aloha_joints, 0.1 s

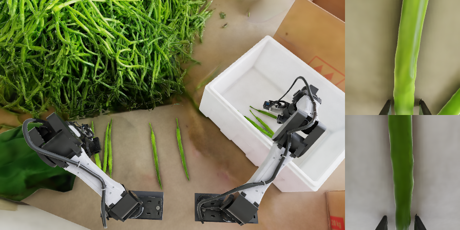R joints -38 166 131 -52 1 -101, 414 -492 38, 4 -4 -100, 90 -44 5, 28. L joints 47 140 65 -17 1 25, 229 414 14, -2 -2 -100, 37 -93 2, 29. Camera 46 23 1030, 35 2 -94, 3 -100 -1
[0.818, 2.445, 1.128, -0.292, 0.014, 0.432, 0.32, -0.655, 2.902, 2.292, -0.915, 0.016, -1.769, 0.30]

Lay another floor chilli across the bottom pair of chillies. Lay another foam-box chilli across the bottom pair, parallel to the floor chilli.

[0.816, 2.447, 1.133, -0.282, 0.013, 0.438, 0.26, -0.655, 2.909, 2.285, -0.900, 0.014, -1.769, 0.21]
